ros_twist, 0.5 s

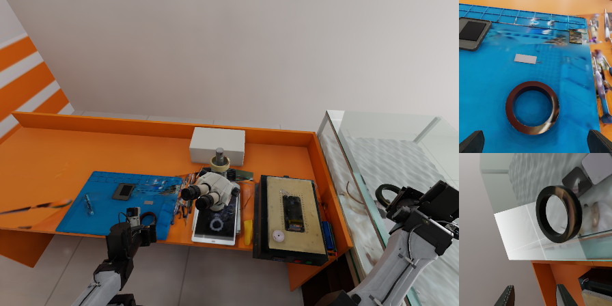R 312 -549 347, 69 -48 -54, -45 31 -84, 36. L 284 300 71, 82 10 -57, 15 -99 3, 92. Camera -42 -39 875, 68 2 -73, 7 -100 3

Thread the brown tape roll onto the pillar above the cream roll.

right_twist: {linear: {x: 0.000, y: 0.000, z: 0.000}, angular: {x: 0.00, y: 0.00, z: 0.00}}
right_gripper: {position: 0.036}
left_twist: {linear: {x: -0.003, y: 0.000, z: 0.004}, angular: {x: 0.00, y: 0.00, z: 0.00}}
left_gripper: {position: 0.092}
